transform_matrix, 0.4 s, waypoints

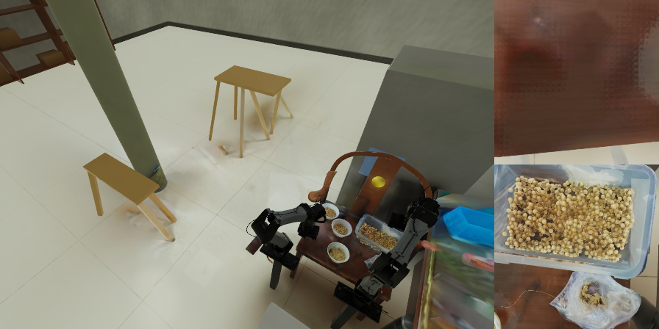R 277 -248 311, 44 3 -90, 4 -100 -1, 92. L 139 105 91, 10 -23 -97, 8 -97 24, 50. Camera -623 10 1265, 61 41 -67, 55 -83 0
right matrix: 0.899 0.037 0.437 0.277 0.027 -0.999 0.029 -0.248 0.438 -0.014 -0.899 0.311; gripper: 0.092
left matrix: 0.991 0.082 0.104 0.139 0.104 -0.968 -0.228 0.105 0.082 0.237 -0.968 0.091; gripper: 0.050

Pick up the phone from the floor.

right matrix: 0.898 0.038 0.437 0.277 0.027 -0.999 0.030 -0.248 0.438 -0.015 -0.899 0.311
left matrix: 1.000 0.013 -0.024 0.161 0.009 -0.990 -0.142 0.249 -0.026 0.142 -0.990 0.036; gripper: 0.092
